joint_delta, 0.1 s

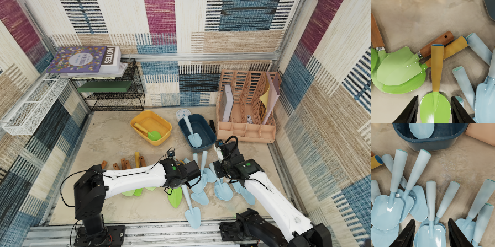R joints 21 57 43 -44 2 4, 242 -221 127, 49 15 -86, 27 -96 -1, 43. L joints -67 107 81 -58 -28 -72, 214 -2 93, 46 10 -88, 12 -99 -5, 43. Camera -120 -60 882, 64 -1 -77, -3 -100 -1

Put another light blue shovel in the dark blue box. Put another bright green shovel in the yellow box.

R498489483488507506501 L499480498499515494501
